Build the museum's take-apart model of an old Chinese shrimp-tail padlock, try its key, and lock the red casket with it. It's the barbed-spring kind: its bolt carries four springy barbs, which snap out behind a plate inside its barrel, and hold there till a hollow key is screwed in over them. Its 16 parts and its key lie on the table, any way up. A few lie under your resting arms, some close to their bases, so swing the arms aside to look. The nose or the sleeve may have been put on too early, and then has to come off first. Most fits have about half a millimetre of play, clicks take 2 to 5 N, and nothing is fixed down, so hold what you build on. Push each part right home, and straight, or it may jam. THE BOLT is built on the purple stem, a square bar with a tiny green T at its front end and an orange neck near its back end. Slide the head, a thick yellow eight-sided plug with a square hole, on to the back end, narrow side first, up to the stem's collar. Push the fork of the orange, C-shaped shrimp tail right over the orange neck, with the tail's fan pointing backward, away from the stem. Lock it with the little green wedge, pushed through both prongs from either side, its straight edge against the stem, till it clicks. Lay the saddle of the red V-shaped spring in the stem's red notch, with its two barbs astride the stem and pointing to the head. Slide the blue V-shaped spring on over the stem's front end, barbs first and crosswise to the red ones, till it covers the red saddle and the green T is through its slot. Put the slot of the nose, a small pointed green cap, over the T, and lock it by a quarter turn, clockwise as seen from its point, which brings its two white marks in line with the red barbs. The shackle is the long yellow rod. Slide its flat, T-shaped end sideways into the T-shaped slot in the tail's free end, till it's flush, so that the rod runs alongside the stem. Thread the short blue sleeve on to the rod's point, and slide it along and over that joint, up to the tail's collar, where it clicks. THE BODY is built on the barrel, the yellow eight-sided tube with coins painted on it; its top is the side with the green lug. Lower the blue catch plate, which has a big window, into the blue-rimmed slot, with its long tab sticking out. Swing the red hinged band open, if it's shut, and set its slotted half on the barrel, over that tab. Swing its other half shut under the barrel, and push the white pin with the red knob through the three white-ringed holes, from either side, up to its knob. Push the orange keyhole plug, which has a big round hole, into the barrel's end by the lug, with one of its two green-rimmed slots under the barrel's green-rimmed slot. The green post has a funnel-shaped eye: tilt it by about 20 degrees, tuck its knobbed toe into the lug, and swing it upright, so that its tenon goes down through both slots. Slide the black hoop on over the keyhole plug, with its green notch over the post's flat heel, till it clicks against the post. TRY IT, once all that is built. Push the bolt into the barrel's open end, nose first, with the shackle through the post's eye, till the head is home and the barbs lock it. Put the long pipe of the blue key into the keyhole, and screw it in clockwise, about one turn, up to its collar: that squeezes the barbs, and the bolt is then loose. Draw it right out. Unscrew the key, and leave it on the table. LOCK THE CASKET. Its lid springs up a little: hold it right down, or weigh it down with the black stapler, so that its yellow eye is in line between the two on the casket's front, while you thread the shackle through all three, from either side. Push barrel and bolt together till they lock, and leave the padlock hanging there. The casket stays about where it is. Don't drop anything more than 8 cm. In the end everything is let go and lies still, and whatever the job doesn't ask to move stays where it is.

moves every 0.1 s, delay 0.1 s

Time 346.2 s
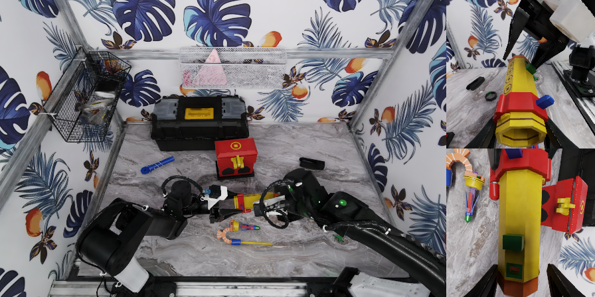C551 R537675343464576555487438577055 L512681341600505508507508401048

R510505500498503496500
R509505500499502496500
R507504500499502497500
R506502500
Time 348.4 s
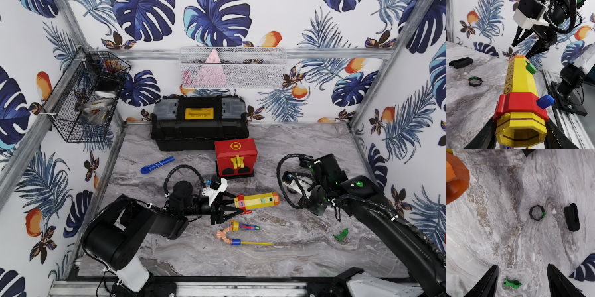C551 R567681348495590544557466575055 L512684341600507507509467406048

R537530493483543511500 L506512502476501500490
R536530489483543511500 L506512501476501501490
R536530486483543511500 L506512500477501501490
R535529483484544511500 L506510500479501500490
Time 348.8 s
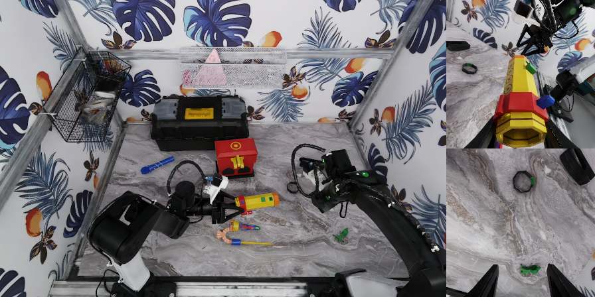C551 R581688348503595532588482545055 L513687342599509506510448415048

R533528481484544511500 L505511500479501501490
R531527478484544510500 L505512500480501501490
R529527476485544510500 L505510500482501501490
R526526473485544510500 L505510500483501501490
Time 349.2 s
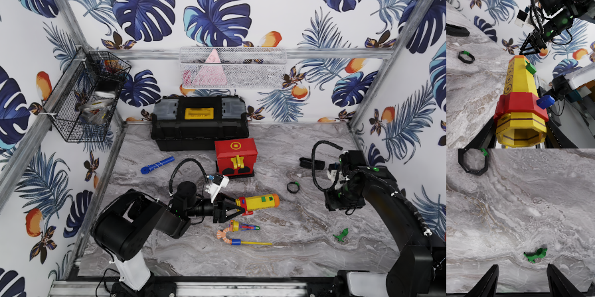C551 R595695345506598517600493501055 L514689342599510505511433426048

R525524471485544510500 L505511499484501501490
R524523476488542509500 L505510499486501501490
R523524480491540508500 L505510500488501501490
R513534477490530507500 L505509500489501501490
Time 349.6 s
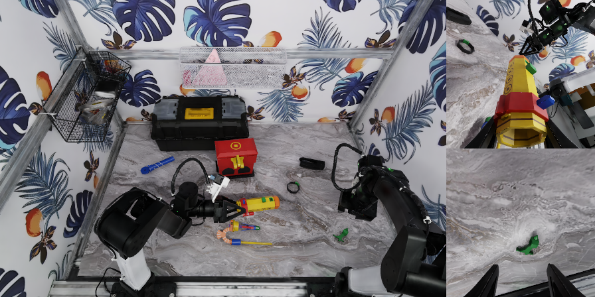C551 R606701339504600505590499456055 L514691341599512504511424436048

R505543475489521507500 L505509501490501501490
R497534480491511506500 L504507500492502500490
R496520489495505504500 L504506500495502500490
R496507497 L503505500497502500490
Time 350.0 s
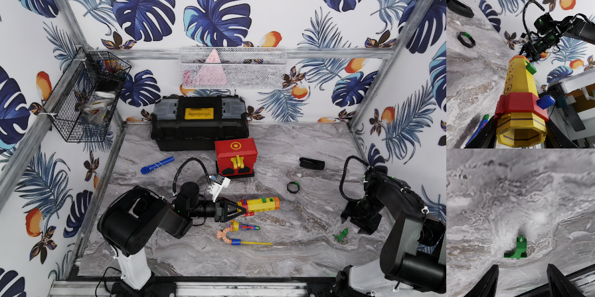C551 R609711332499600495578498438055 L515693341599513503512419443048

R496504497 L503503500
R495504495 L503502500
R495504494498500502500 L503502500
R495504494498500502500 L502502499
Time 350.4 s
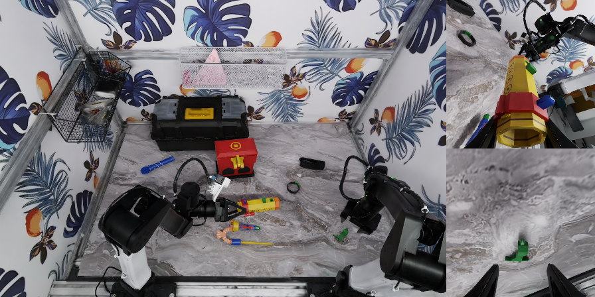C551 R609712333499600496577498437055 L515693342599513503512418444048

R496502495 L501502498
R498501497 L501501498
R499500498
hold
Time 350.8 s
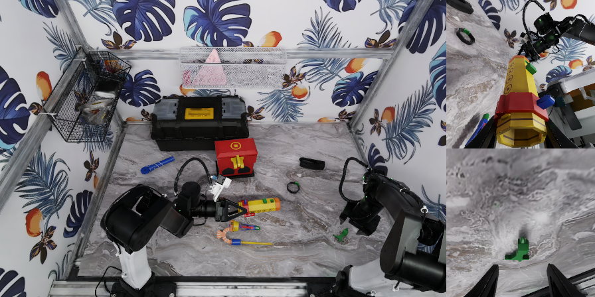C551 R608713332498600495577499437055 L515694341599512501511418444048

hold
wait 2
R499500499499500500475
R500500499500500500475
R500500500500500500487
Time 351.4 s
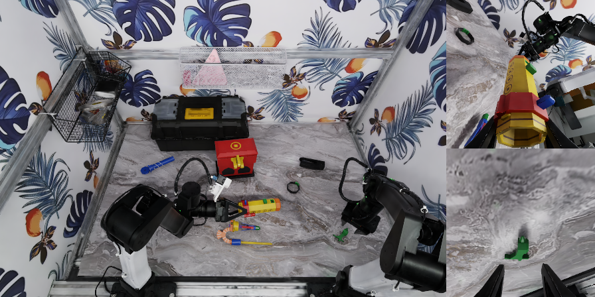C551 R608713332497600495577499437036 L516694341599512501511418444048

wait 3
R500506500
R500513500
R500518500
R502519503502500501500
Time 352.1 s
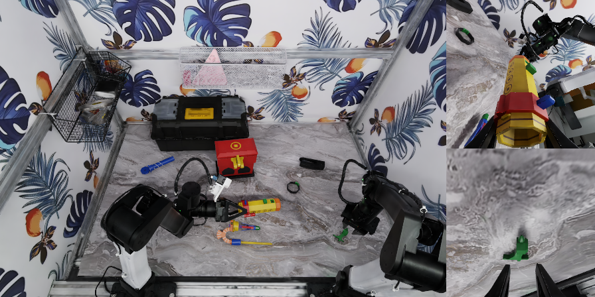C551 R607715330497600494577498437030 L516694341599512501511418444048

R503516505
R503514506
R503512506
R502511505
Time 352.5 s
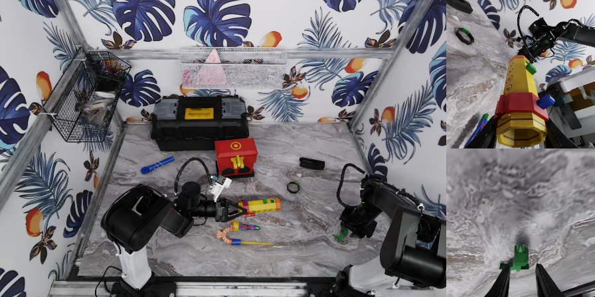C551 R607719330496600494577499436030 L516694341599512501511418444048

R502511505
R502511504
R502512504
R502509504
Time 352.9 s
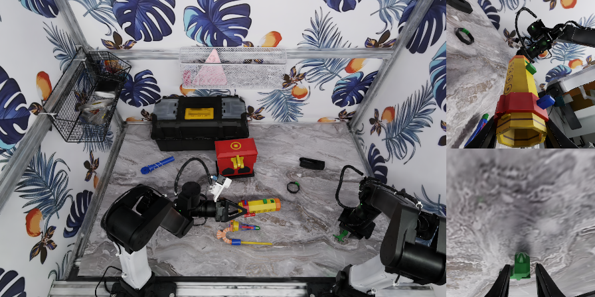C551 R607722330496600494577499436030 L516694341599512501511418444048

R502506504
R502503504
R501503503
R501503502
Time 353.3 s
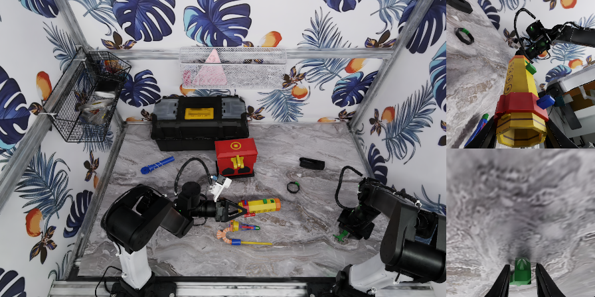C551 R607723331496600495577500436030 L516694341599512501511418444048

R501503502
R501502502
R501502501
hold
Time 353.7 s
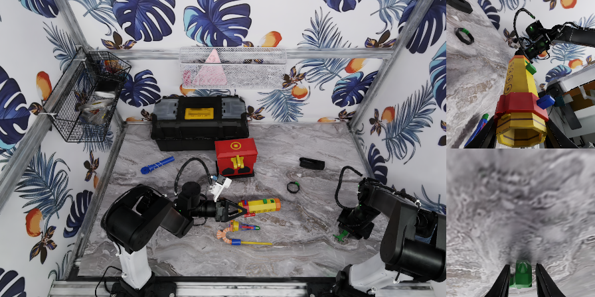C551 R608724331496600495577500436030 L516694341599512501511418444048

hold
hold
hold
R500500499499500500471
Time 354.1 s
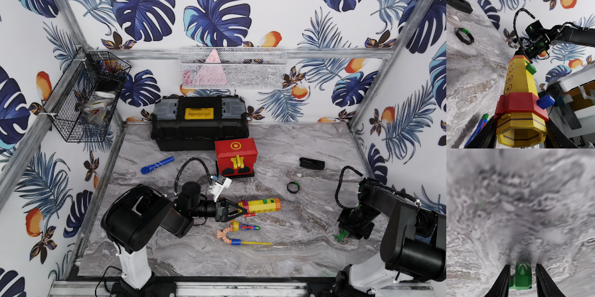C551 R608724331496600496577500437030 L516694341599512501511418444048

R500500500499500500471
R500500500499500500486
R500499500500500500486
R500499500500500500486
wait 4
R503481504501497496490 L504496505500499499490
R506462508502494492490 L509491510499498499490
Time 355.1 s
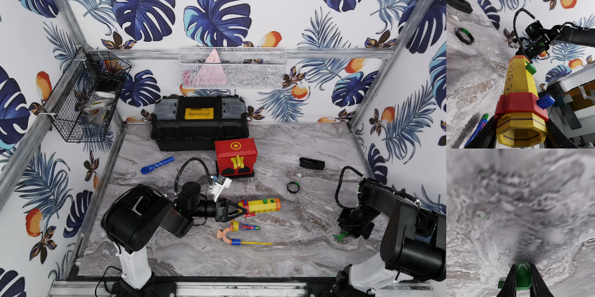C551 R608724331496600495577500437015 L516694341599512501511418444048

R500456527510483484490 L508492510
R493458543517474477490 L505495507
R479466548521467474490 L500501502
R475468552524467473490 L499503500
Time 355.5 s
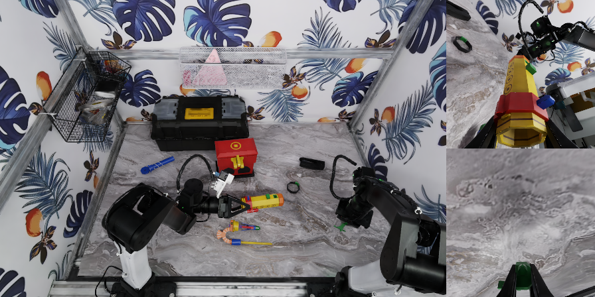C551 R605713339509599505588494452015 L518691344599510502510419443048

R467462554529468473490 L499503500
R460457553533470475490 L499503500
R451450547535472478490 L499502500
R446445542537474481490
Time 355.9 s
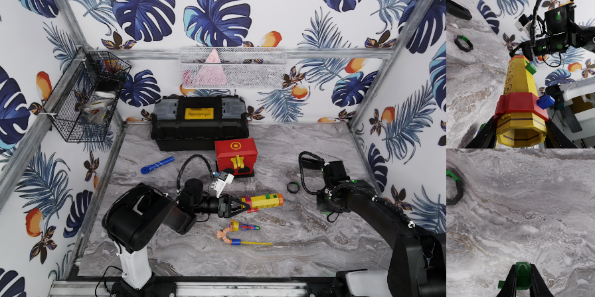C551 R591704352523591534597481486015 L518691344599511503511418444048

R442441533538477486490
R441438525538479490490
R440436514537482494490
R440434506537483498490
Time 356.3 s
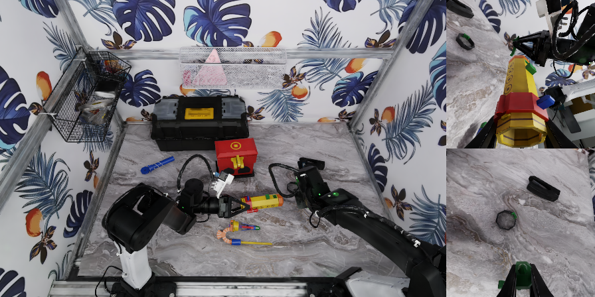C551 R570691359518573567594468510015 L518692344599512503511417445048

R445436498535487502490
R451438492533490506490
R458460488525492507490
R463481485518494507490
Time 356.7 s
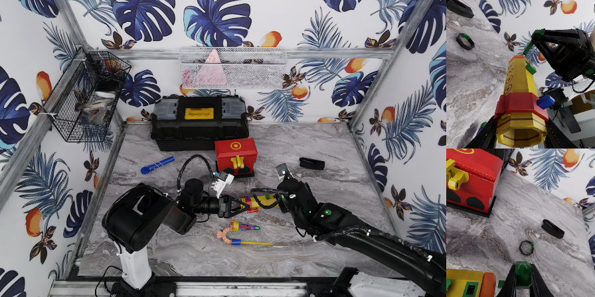C551 R550677356501551586590463521015 L518692344599512503511417445048

R479491491512498505490
R490489498509501506490
R497485504508503507490
R498486504507503506490
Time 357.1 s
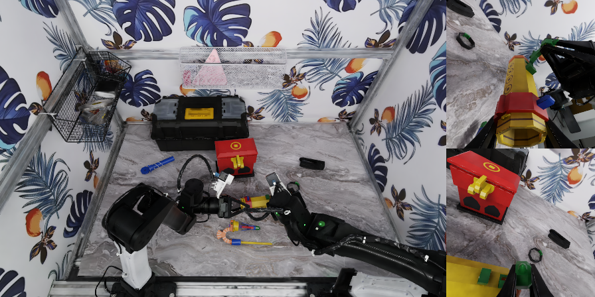C551 R543677353496545589589461524015 L518692344599512503512417446048

R498487503506503506490 L500498499
R499488502506503506490
R498489502505502505490
R498492501504501505490
